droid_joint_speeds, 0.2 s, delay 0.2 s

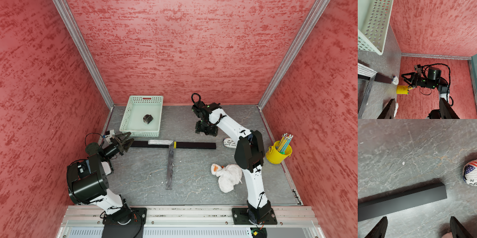R joints 30 126 116 -75 11 44, 405 -111 121, 17 -13 -98, -27 -96 8, 78. L joints 29 93 24 69 75 -90, 336 306 188, 70 -72 0, 1 1 100, 54. Camera -118 47 899, 63 0 -78, 0 -100 0

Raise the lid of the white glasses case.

[-0.27, 0.10, -0.30, 0.06, 0.57, 1.36, 0.10, 0.00, 0.00, 0.00, 0.00, 0.00, 0.00, 0.42]
